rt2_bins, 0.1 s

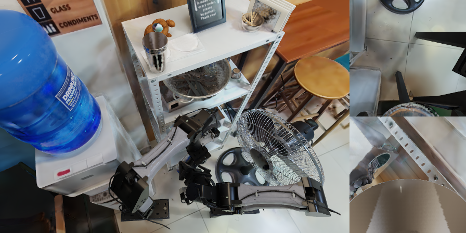R 150 -5 -371, 82 36 -45, 0 78 62, 80. L 187 -44 -339, -8 -24 -97, -87 -45 18, 81. Camera -83 47 458, 50 0 -87, -5 -100 -2

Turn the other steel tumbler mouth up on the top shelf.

0 128 128 127 128 128 128 146 128 129 130 128 128 128 28
